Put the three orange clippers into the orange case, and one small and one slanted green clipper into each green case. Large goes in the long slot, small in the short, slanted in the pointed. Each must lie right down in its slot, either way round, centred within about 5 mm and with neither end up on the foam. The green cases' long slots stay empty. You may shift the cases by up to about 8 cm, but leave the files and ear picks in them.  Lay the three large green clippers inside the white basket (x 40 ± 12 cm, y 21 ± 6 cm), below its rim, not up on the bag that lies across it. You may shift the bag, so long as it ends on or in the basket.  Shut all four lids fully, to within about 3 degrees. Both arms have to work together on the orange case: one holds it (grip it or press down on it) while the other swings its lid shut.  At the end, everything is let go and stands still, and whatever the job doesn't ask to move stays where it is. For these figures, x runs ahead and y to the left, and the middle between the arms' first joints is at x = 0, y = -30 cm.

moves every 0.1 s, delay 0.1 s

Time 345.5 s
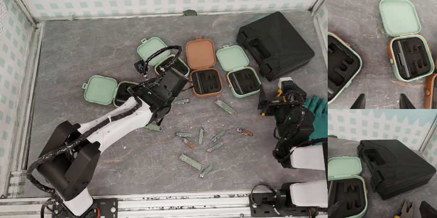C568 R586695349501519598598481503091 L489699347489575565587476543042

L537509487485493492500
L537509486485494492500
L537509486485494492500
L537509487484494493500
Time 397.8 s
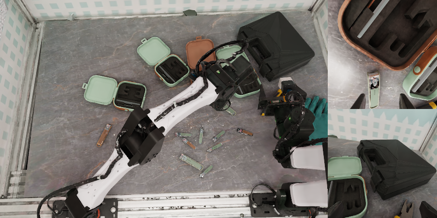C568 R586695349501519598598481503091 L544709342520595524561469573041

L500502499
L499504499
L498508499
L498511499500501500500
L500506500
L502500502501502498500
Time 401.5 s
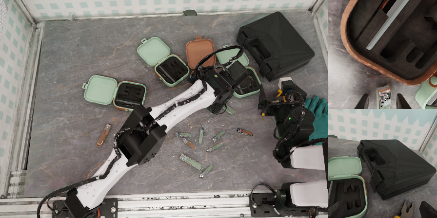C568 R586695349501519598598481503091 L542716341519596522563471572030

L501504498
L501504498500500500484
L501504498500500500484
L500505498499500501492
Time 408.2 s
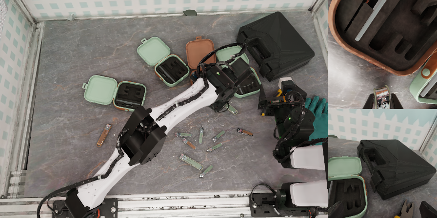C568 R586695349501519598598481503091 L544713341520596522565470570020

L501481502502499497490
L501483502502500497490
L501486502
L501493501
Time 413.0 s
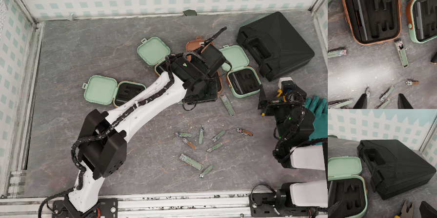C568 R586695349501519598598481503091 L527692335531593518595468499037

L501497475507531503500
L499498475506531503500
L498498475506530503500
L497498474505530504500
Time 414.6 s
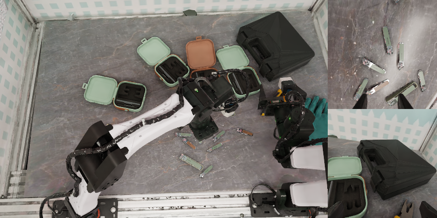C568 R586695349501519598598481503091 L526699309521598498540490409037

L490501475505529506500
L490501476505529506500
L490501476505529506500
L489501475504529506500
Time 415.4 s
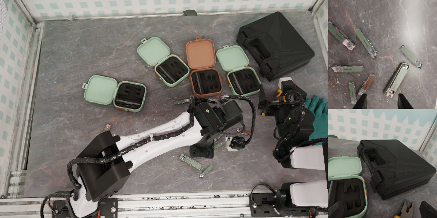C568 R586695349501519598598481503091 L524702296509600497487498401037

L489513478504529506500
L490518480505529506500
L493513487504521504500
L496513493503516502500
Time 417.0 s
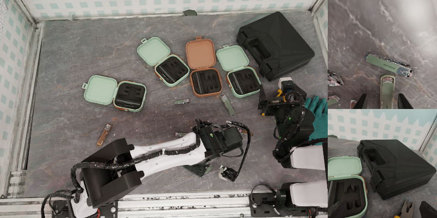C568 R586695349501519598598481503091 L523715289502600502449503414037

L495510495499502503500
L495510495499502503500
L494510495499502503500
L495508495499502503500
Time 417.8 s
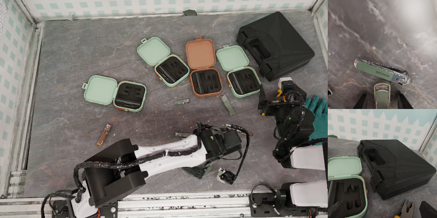C568 R586695349501519598598481503091 L522718288500600501448501415037

hold
L499500500500500500471
L499500500500500500472
L500500500500500500485
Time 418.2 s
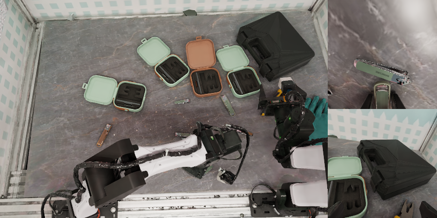C568 R586695349501519598598481503091 L522718288500600501448501415020

L500500500500500500493
L500500500500500500493
L500500500499500500493
hold
L500499500
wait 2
L501495499
L501490499
L502477499
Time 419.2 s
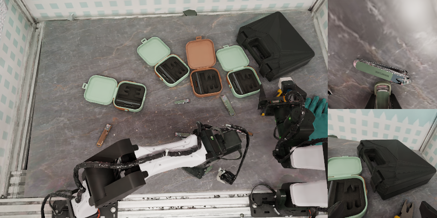C568 R586695349501519598598481503091 L522718287500600501447501415017

L504464500
L503452503501498498490
L499446505501497498490
L493444512502492497490
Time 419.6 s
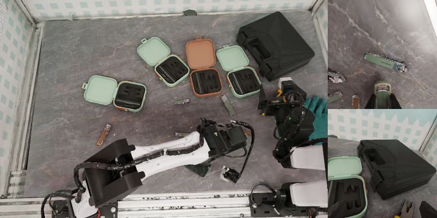C568 R586695349501519598598481503091 L523711288499600501447500415017

L491441521504488495490
L487445533506482492490
L486450539507478491490
L484454543508476491490
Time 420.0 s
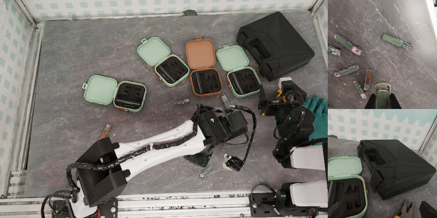C568 R586695349501519598598481503091 L521698295503600503456504410017

L486455544509475490490
L484454544510475489490
L482453544511474488490
L480451544512474487490
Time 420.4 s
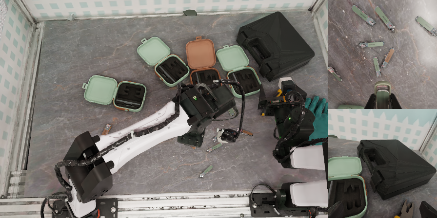C568 R586695349501519598598481503091 L516690307507599510478512403017

L479449544512474487490
L477448543513474487490
L474448542513473487490
L471448539513473487490
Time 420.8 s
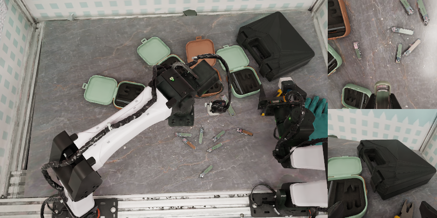C568 R586695349501519598598481503091 L508680320511597521503520402017

L468447538514473486490
L466446536514473486490
L464445535515473486490
L464444534516473486490
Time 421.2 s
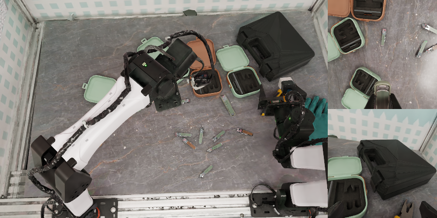C568 R586695349501519598598481503091 L499671329512595530526526407017

L462444532516473486490
L460444529516473486490
L458443527517473486490
L456442524517473486490
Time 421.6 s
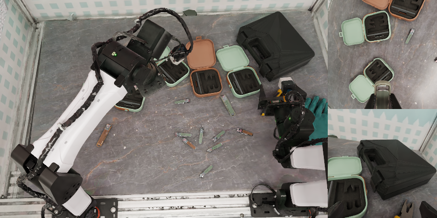C568 R586695349501519598598481503091 L486660338511589544554532422017

L454441521518473486490
L453441518518473486490
L451442515518473487490
L451441511519473487490
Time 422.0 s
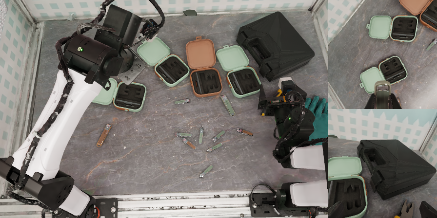C568 R586695349501519598598481503091 L473650343507584554572533439017

L450442508519473487490
L449442504520474488490
L448441501520474488490
L447441498521474488490
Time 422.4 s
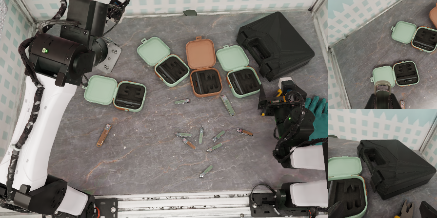C568 R586695349501519598598481503091 L457638346498576565588532465017

L448441495521474488490
L448442491522474488490
L448441489522474489490
L447442486522474489490
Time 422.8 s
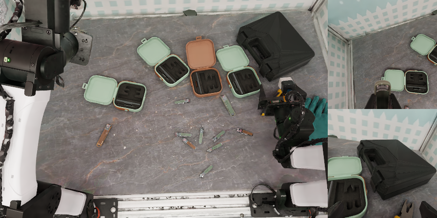C568 R586695349501519598598481503091 L442627345487568572596527491017

L447442484523474490490
L447445481523474491490
L447446479523474492490
L449448481522475493490
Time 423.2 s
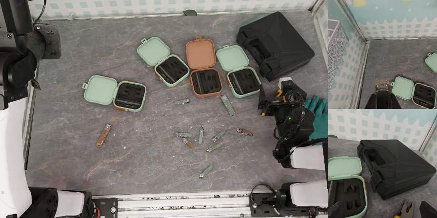C568 R586695349501519598598481503091 L428618341475560576597521515017

L451451482521477495490
L459457484519480496490
L459462487517481498490
L457463490516481499490
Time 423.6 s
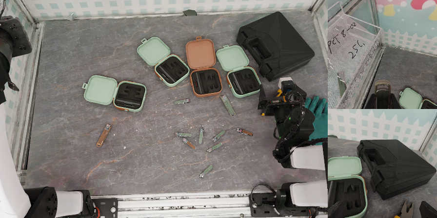C568 R586695349501519598598481503091 L413609336460552576591512540017

L456465492515482500490
L454472499513483501490
L454478503510484503490
L458479505509486503490
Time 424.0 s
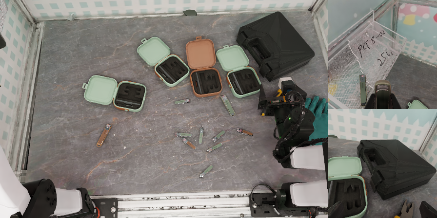C568 R586695349501519598598481503091 L400605334448548570583510555017

L457479506509487504490
L456479504508487505490
L462480501508489505490
L466489501504490504490
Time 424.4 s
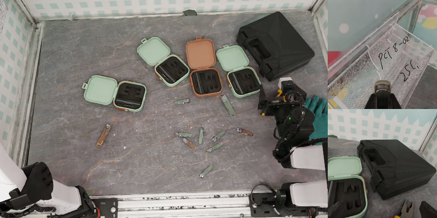C568 R586695349501519598598481503091 L386606336439549562575510565017

L468500499500490502490
L476496498501492502490
L483506497498493499490
L490510497496494498490
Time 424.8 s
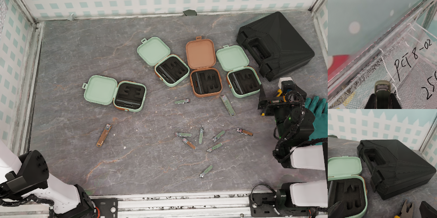C568 R586695349501519598598481503091 L378611338436553555571513570017

L492506495498494498490
L491506496498493498490
L491505496500493498490
L491503496501493499490
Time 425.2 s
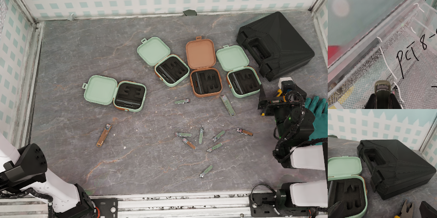C568 R586695349501519598598481503091 L377618338438561549571516569017

L491500496502494500490
L491499497502494500490
L491498498502494500490
L491499499502494500490
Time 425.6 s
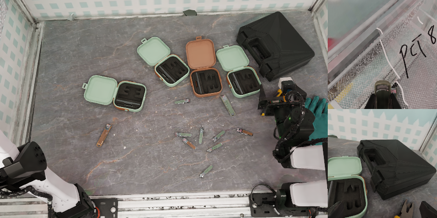C568 R586695349501519598598481503091 L377621338439565545570516570017

L491497499503495501490
L492493497504495502490
L492493497504495502490
L492495497504495501490
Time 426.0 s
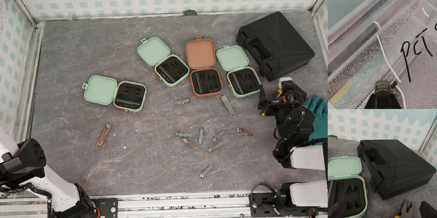C568 R586695349501519598598481503091 L376624339440568543570517570017

L492494497504495501490
L492494497504495502490
L492494497503495502490
L492494497503495502490
L492494497503495502490
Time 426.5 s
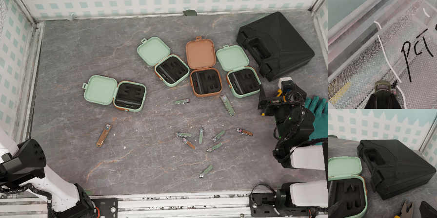C568 R586695349501519598598481503091 L376624339440568543569516570017

L492494497503496502490
L493495498503496502490
L495495499502498502490
L500492502503500502490
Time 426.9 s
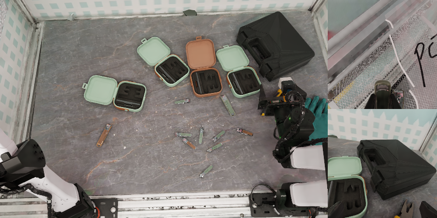C568 R586695349501519598598481503091 L374625337438568540566517573017

L502491502504501501490
L502492502503501501490
L503493502503501501490
L503494501
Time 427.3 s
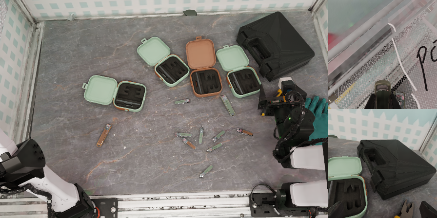C568 R586695349501519598598481503091 L374624338437567540565517574017

L502496500
L502497499
L502498498
L502498498
L502498498
L502499499
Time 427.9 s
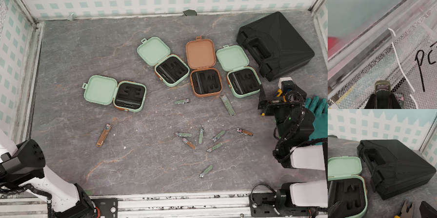C568 R586695349501519598598481503091 L373623338437565542565516574017

hold
hold
hold
hold
R498500500496499500484 L501501500499500499514
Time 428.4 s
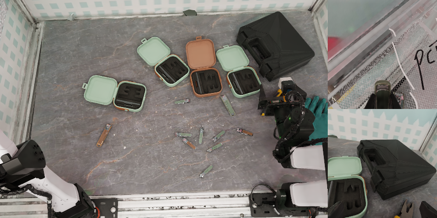C568 R586695349501519598598481503091 L374623338437565542565516574017

R496501500492499499484 L500501500500500499512
R490501499486498499475 L500501500499500499509
R485504499479497498482 L500507501
R479512497473496498474 L499507501
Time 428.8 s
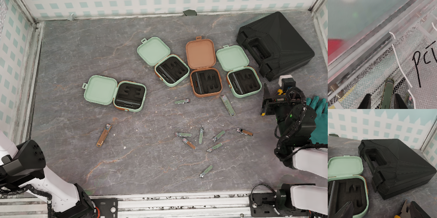C568 R586693349500522597598481504067 L374621338436564543565515574028

R479522493467497497483 L499508502
R480530489464498496490 L499503502499501500500
R481531486463499496500 L500498501501501501500
R482527484465499496500 L502484499504502504500
